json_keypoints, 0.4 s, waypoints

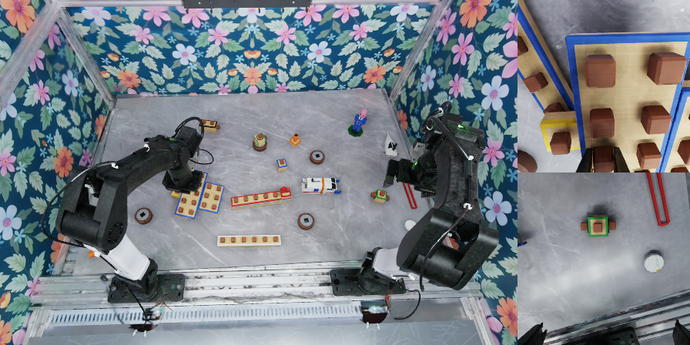R 208 -402 182, 6 -2 -100, -34 -94 0, 96. L 280 217 66, 8 6 -100, -23 -97 -7, 14. Camera -148 10 877, 51 -2 -86, -3 -100 1
{"right": {"points": [200.1, -399.2, 302.1, 227.5, -347.3, 182.4, 187.7, -456.5, 182.4]}, "left": {"points": [270.7, 210.6, 185.4, 276.3, 200.8, 64.7, 284.0, 233.9, 67.2]}}

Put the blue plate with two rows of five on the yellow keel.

{"right": {"points": [200.1, -399.2, 302.1, 227.6, -347.3, 182.4, 187.9, -456.5, 182.3]}, "left": {"points": [270.9, 210.6, 178.9, 271.3, 190.0, 57.5, 283.7, 243.4, 60.9]}}
